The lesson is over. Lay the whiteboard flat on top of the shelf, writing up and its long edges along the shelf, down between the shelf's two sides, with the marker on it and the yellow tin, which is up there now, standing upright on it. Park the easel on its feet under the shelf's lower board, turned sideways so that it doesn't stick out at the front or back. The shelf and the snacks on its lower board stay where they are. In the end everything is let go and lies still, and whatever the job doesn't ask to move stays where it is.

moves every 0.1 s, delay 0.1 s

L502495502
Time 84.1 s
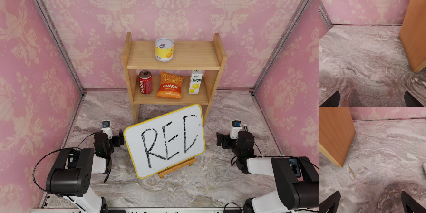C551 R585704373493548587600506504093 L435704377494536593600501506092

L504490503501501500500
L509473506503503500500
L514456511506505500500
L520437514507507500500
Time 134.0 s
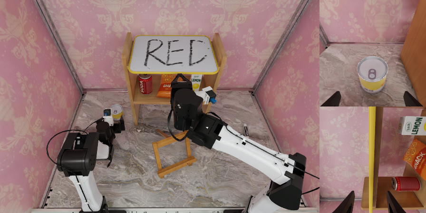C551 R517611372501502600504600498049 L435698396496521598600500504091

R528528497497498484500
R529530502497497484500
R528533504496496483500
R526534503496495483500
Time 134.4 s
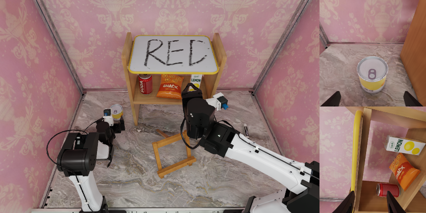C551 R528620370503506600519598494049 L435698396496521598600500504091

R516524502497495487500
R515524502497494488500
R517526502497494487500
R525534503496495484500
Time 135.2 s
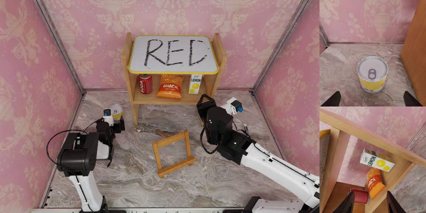C551 R546636371501514599544589487049 L435698396496521598600500504091

R518526502497495487500
R516524502497494487500
R518525502497494487500
R525531501496494485500
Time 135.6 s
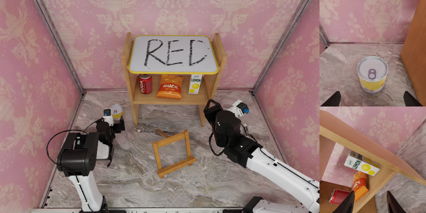C551 R555644371502518598556581484049 L435698396496521598600500504091

R518524501497495488500
R516523500498493488500
R518525501498493487500
R524531500497493485500
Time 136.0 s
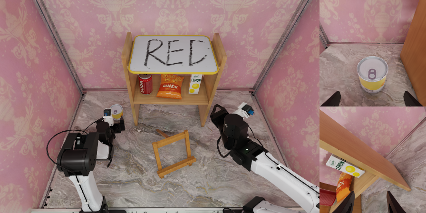C551 R564652371502522597566573482049 L435698396496521598600500504091

R517523500498494488500
R515521500498493488500
R517522500499493488500
R524529499498494486500
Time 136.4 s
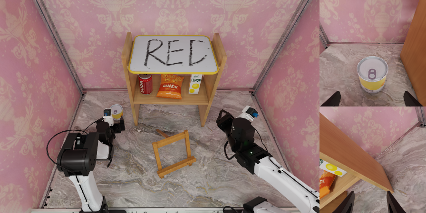C551 R573661371503526596575563480049 L435698396496521598600500504091

R517523499498494489500
R515521499499493488500
R517521500499493488500
R524528498498493486500
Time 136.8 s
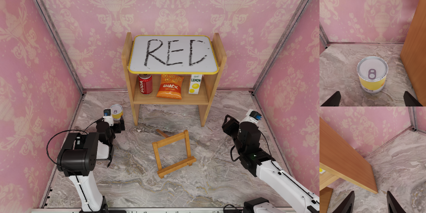C551 R582669370505530595582553479049 L435698396496521598600500504091

R516522499499494489500
R514521499499493488500
R517523500498492487500
R524530499497493485500
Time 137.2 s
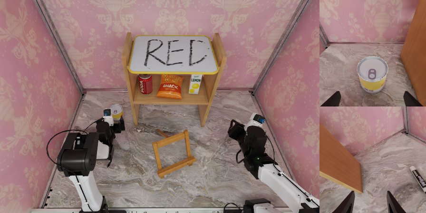C551 R590676369507533594588542479049 L435698396496521598600500504091

R517525499497494488500
R515524499498492487500
R518522499498492486500
R526528498497493484500
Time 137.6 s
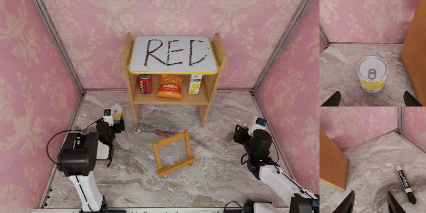C551 R599685368510537593593529479049 L435698396496521598600500504091

R517522498498493488500
R513518498499492488500
R511513498500492489500
R513515497499494489500
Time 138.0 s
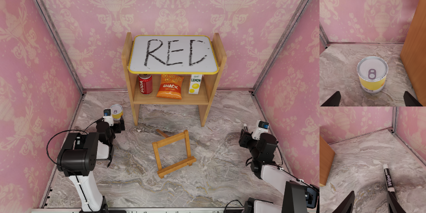C551 R608692367512540591597516480049 L435698396496521598600500504091

R511516497499494491500
R507514497499494492500
R505511498500494494500
R503509498500495495500
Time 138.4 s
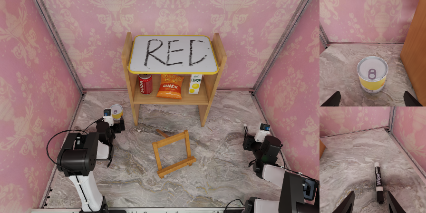C551 R613696366514541590598507482049 L435698396496521598600500504091

R502508498500495496500
R502509497500496497500
R502510496499496497500
R502511496499496497500
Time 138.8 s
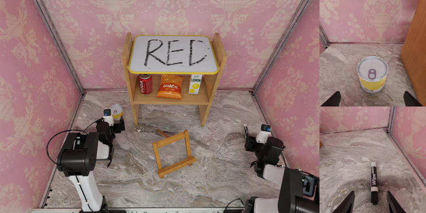C551 R616697365514541590599503483049 L435698396496521598600500504091

R500509497499497498500
R497508498500497499500
R495506498500497500500
R495506498
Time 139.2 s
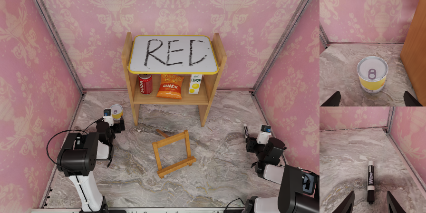C551 R617698365515541590599500484049 L435698396496521598600500504091

R495506498
R495506498
R496505498
R498503499
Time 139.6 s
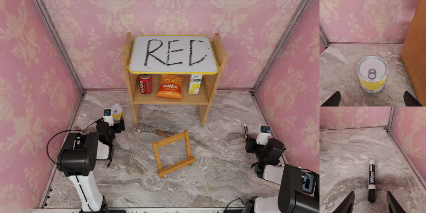C551 R616699364513541590599500485049 L435698396496521598600500504091

hold
hold
hold
hold
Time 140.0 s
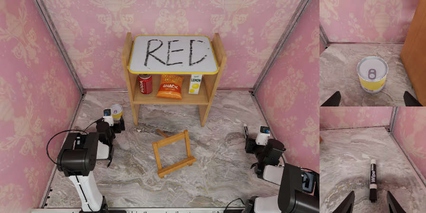C551 R616700364512541590599500487049 L435698396496521598600500504091

R501503502 L500503504501500500500
R502505505 L500506507502500500500
R504511512 L499513517505501500500
R506513519 L499514526508500500500
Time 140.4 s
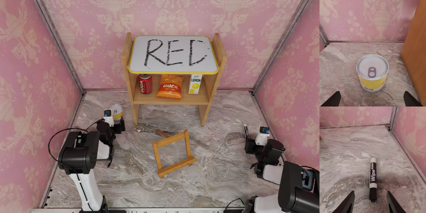C551 R616702365512543590599501487049 L435701396496522597600500504091

R507513527 L499510534510500500500
R509506531505500498500 L498503533511500500500
R509499529507500497500 L499494528511500500500
R506496524507500497500 L499492523510500500500
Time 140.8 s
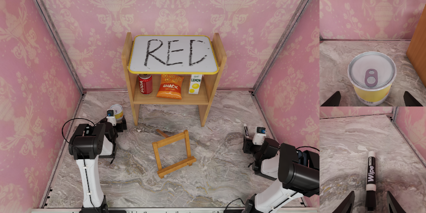C551 R618711369511547588599502487049 L435709405496518598600500504091

R504497519506500498500 L499494520508500500500
R502498516505500498500 L499496518506501500500
R501499513504500499500 L499498515504501500500
R500498512504500499500 L499498512503500500500
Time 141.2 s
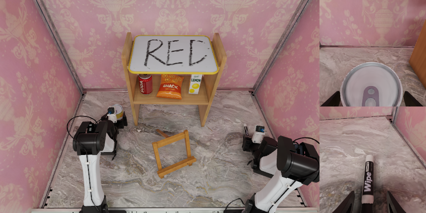C551 R619714373511544589599501487049 L435709411496511599600500504091

R501497511503500499500 L499498510
R500498511503500499500 L499500510
R500500511 L499501510502500500500
R500502510 L499502511
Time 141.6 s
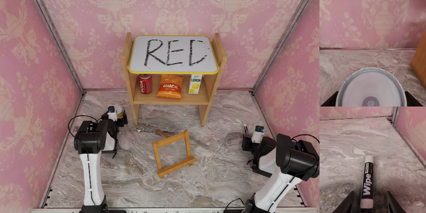C551 R620715374511543590599501487049 L435709414496509600600500504091

R500500509 L499501508
R500496508 L499500505
R500495507 L499499503
R499496507 L499500503
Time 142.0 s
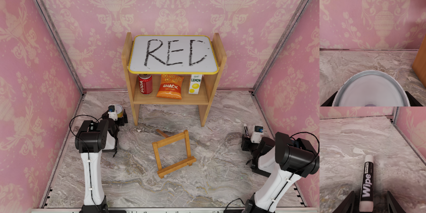C551 R620716375511543590599501487049 L435709416496508600600500504091

R499496506 L499500503
R499497506 L499500503
R500498505501501500460 L499500502501500500464
R501499503500501500460 L499501501500500500464
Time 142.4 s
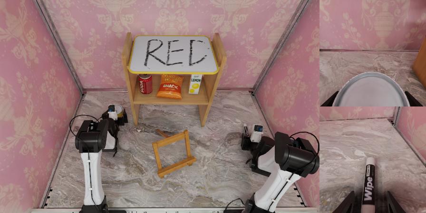C551 R619715376511541590599500488040 L435709416496507600600500504083

R501500501500501500478 L499501500500500500480
R501501500500501500491 L500501500500500500482
R500501500500501501491 L500501500500500500482
R500500500500501501491 L500501500500501500482
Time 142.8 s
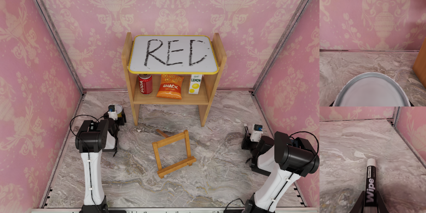C551 R619715377511541591599500487018 L435709417495507600600500505073

hold
hold
L502501500
L502501500
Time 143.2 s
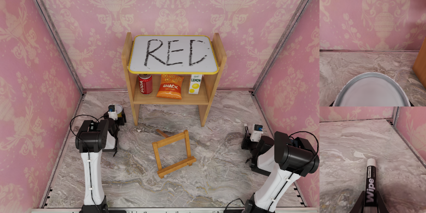C551 R619715377512541590599501487018 L435709417496507600600500504073

hold
hold
hold
hold
hold
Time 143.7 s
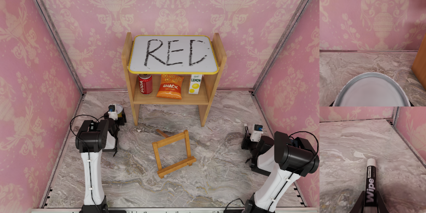C551 R619715377512541590599501487018 L435709417496507600600500504073

R500492500 L500496499
R500483500 L500491499501499500490
R495467501500499499490 L500476497503499500490
R491453503502498499490 L499461496504499500490
R486446503502497499490 L499441492506500500490
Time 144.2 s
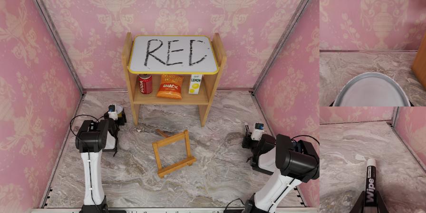C551 R619709377512541591599500487018 L435709416497507600600500503073

R483448501501497500490 L501421490508501500490
R487471497497498501490 L501424494511500500490
R486474495496498502490 L502414490513501500490
R484471493495498502490 L503415483511502500490
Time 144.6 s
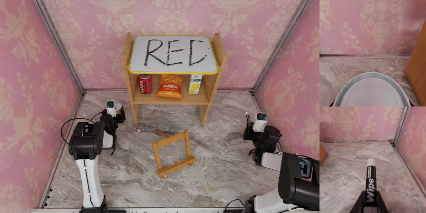C551 R613691379508534594600499492018 L436697414498508600600500502073

R479456493498497501490 L504412473508503500490
R485462495 L503423479509503500490
R486463495499498501490 L503420476509503500490
R485468492496498502490 L503427471507503500490
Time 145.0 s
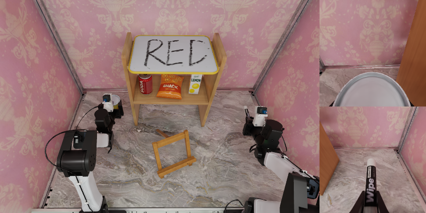C551 R607677378504533594600499496018 L438678409502505600600499498073

R480456491497497502490 L502424462504503500490
R486462493 L500434470506502500490
R487461492499498500490 L499431468507502500490
R486465491497498501490 L499435466505502500490
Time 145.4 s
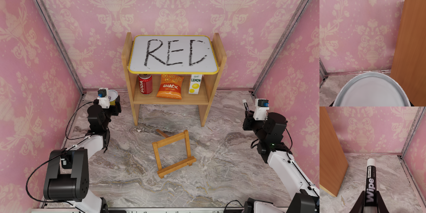C551 R601664377500532595600500500018 L439661400506504600600499494073

R481454490497497501490 L500428460504502500490
R486461491 L500432469507501501490
R487459490500499500490 L501422468509502501490
R485463488498499500490 L503421467508502501490
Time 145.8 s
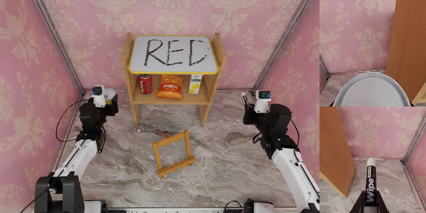C551 R595650376496532595600501504018 L440648391509506599600499491073

R481453488498498500490 L505417460507503500490
R487462490 L504427466509501501490
R488462488501499500490 L507424464510502501490
R486464487499499499490 L510427462507502501490
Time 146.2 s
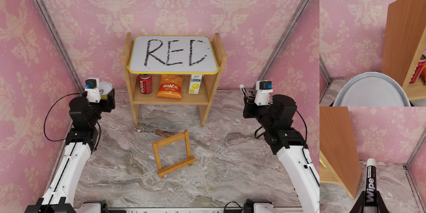C551 R589636374493531595600501508018 L441632383512505599599499488073

R480452486501498499490 L514421458506503501490
R487461490 L513430463509503501490
R488466490501500500490 L514427460510503500490
R486470490498500500490 L517430462508503500490
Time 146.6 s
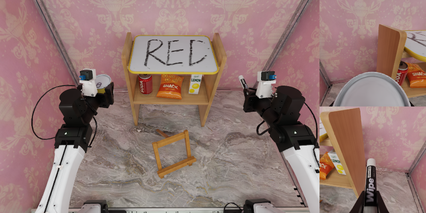C551 R582621371489527596599500512018 L445616376516505599599499484073

R479457489499498500490 L523422461507505500490
R487465491 L515434468509503500490
R487468491500499500490 L516438475508502500490
R483472493499499499490 L522445483505503500490
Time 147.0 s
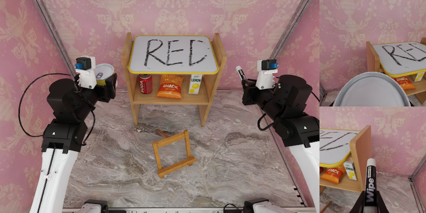C551 R575608369485525596599500516018 L453597368524501597597499476073

R472464498499496499490 L537441496505506499490
R468460500499496499490 L542438503507507499490
R472471505498497499490 L536453509507504498490
R475485508496498499490 L529467513506501498490
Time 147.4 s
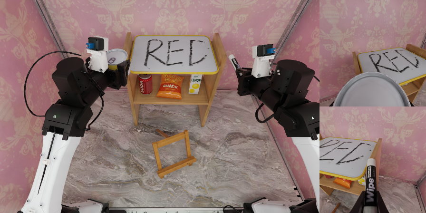C551 R564593369478523595597500523018 L468584371535501593594499465073

R479496511494499498490 L524476513505500498490
R486500509495500498490 L513474506506499498490
R485502511495500498490 L513471506509499497490
R482505513495499498490 L514470506510499496490
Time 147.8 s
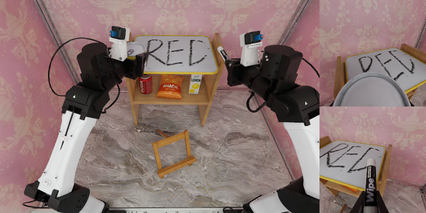C551 R555590373474526593596500527018 L480586380540507591592499460073

R477503517496498499490 L520468510511500495490
R477510523496498498490 L522471516511500495490
R480515526496499498490 L520473520511499495490
R484514523497499498490 L514471516512498494490
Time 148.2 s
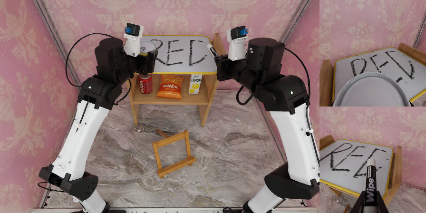C551 R547591379471529591595500530018 L489589388543509590590500457073

R487512525 L510467517513497494490
R489510526 L508464518514497493490
R491507523 L504460515515497493490
R492506525 L505465517514497493490
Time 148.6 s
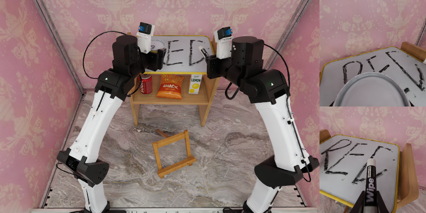C551 R543597387472534590595499530018 L496593398543510590590500456073

R494504526 L506469519513497494490
R497499521503500502490 L503466512513497494490
R497499519503500502490 L500471506511497495490
R498499518504500502490 L497476499510497495490
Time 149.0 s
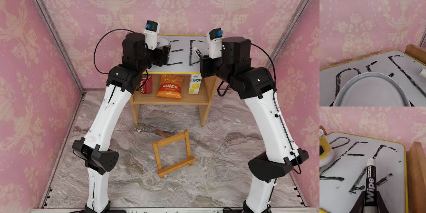C551 R539601393472535589595499531018 L501597408543509590590500457073

R499501515503500501490 L496476496510497495490
R499503515503500501490 L496479495510497495490
R500502512 L494477491508498496490
R501504512 L493481489506498497490
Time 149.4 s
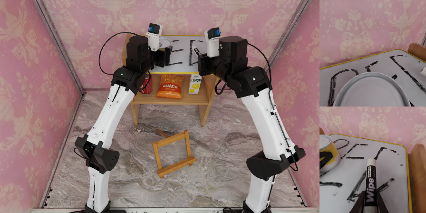C551 R538602396472534590595499530018 L502600411543507590590500457073

R502501510 L494485490504498498490
R502499509 L494488491504498498490
R502498507 L494491492503498499490
R502498507 L494493492502498499490
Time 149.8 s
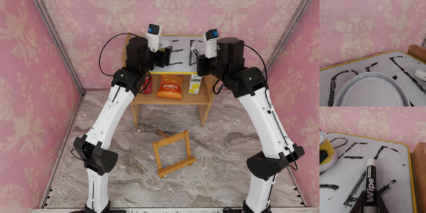C551 R538604398472534590595499530018 L502600411543505590590500457073

R502498506 L495496493
R503496506 L495499494
R503497506 L495499494
R503498506 L495499494
